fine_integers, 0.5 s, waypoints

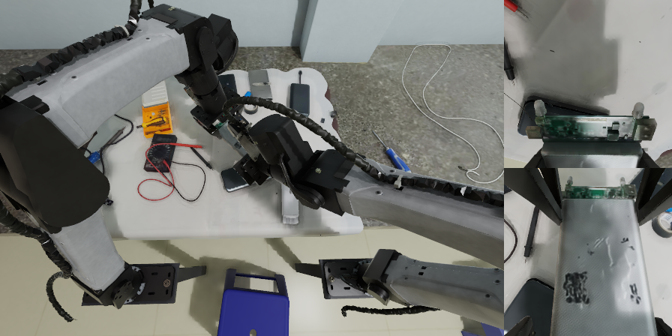R 289 -8 117, 61 42 -67, 68 -71 17, 83. L 355 50 130, 1 -20 -98, 68 -72 15, 60. Camera 42 -6 552, 42 -1 -91, -2 -100 0
28868,-758,11704,-25072,-11158,-11950,8350,35500,5040,13018,27461,10841,-916,6033

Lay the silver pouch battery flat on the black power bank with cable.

29868,-214,13009,-24744,-11007,-12478,7599,35508,5035,13029,27481,10830,-915,5313
